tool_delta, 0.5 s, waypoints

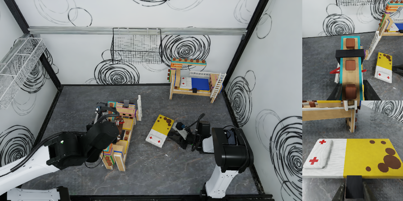R 125 849 460, -81 41 43, 45 -4 89, 24. L -155 576 366, 9 47 88, 99 1 -10, 31. Camera 897, 1 77 64, 100 -1 0

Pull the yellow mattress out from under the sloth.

R487492499501497505476 L500500500499500499469
